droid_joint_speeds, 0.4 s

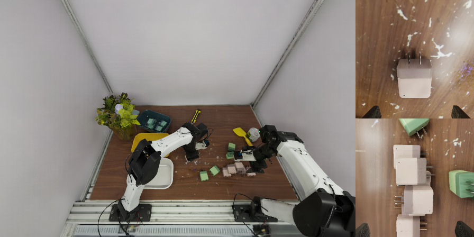R joints -8 76 61 -77 -16 -98, 204 -283 124, -1 29 -96, 100 0 -1, 86. L joints -48 120 101 -70 0 23, 276 5 70, -1 -1 -100, -94 -33 1, 68. Camera -49 58 799, 64 2 -77, 0 -100 -2

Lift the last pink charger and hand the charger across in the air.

[0.44, -0.72, -0.45, 0.91, -0.43, 0.21, 0.05, 0.00, 0.09, -0.24, 0.32, 0.00, 0.03, 0.25]
